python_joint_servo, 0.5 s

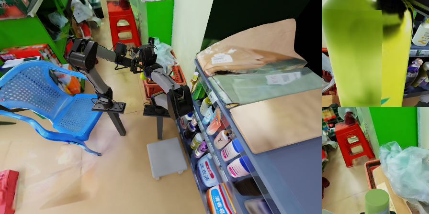R joints 34 37 27 -2 25 20, 273 -65 242, 97 15 -20, 10 -96 -25, 21. L joints -13 82 37 -3 70 32, 245 -43 143, 2 -96 -27, -96 -9 26, 76. Camera -498 -226 786, 56 6 -83, 10 -99 0
right.servo_j([0.590, 0.646, 0.471, -0.027, 0.435, 0.343])
right.gripper.move(0.021)
left.servo_j([-0.222, 1.429, 0.641, -0.053, 1.214, 0.552])
left.gripper.move(0.076)

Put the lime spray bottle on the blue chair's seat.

right.servo_j([0.594, 0.635, 0.489, 0.001, 0.446, 0.347])
right.gripper.move(0.014)
left.servo_j([-0.227, 1.434, 0.636, -0.030, 1.203, 0.545])
